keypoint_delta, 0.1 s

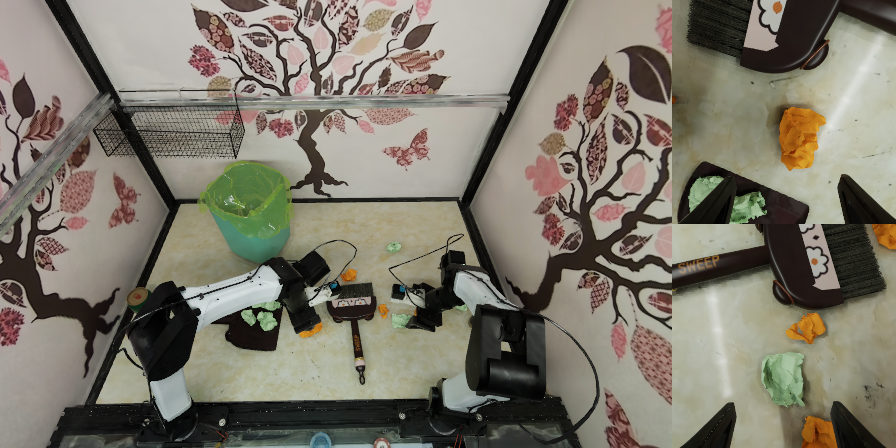R 206 832 376, -48 87 8, 16 -1 99, 70. L -88 824 369, 10 99 9, 40 4 -92, 74. Camera 901, 0 76 65, 100 0 0

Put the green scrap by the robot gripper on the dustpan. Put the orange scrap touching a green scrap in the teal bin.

R500500500499500496501500504 L503509493501496492512504487
